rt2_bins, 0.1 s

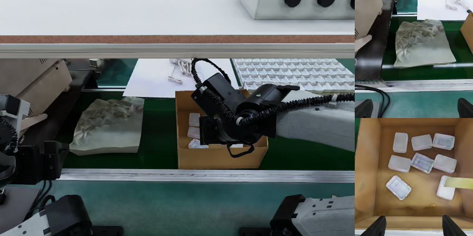R 231 -100 143, 63 2 -78, 4 -100 1, 65. L 106 284 225, 84 -2 -55, -2 -100 0, 94. Camera -158 1 559, 73 2 -68, 1 -100 -1

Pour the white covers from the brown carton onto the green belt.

0 130 139 125 127 133 130 79 128 128 128 128 128 128 0
